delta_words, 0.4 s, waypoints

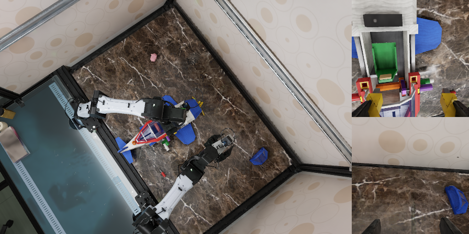R 226 1124 62, 73 47 50, 60 -7 -80, 62. L -27 1146 147, 18 98 -12, 49 -19 -85, 82. Camera 1346, 0 99 15, 100 0 0

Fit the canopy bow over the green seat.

R right 89 down 56 near 54 tipnear 8 ccw 5 tipleft 8 open 11 L left 15 down 36 away 16 tipaway 6 ccw 1 tipleft 8 close 41
